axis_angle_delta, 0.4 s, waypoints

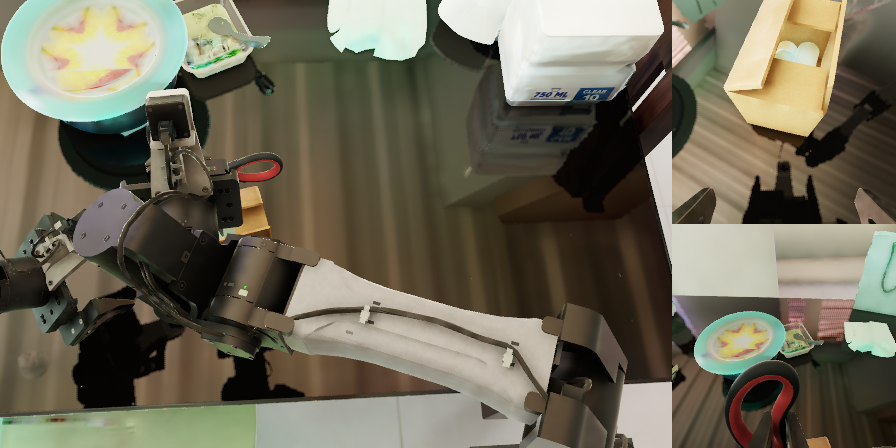R 322 110 292, 95 12 -30, 11 -99 -6, 9. L 258 233 100, 32 -63 -70, -89 -46 1, 92. Camera -4 -4 858, 38 -5 -92, -6 -100 4

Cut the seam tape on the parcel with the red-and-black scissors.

right position: -1.8 -5.2 -3.0; rotation: -0.19 0.95 0.26 14.3; gripper: 0.0
left position: 0.0 0.0 0.0; gripper: 9.2
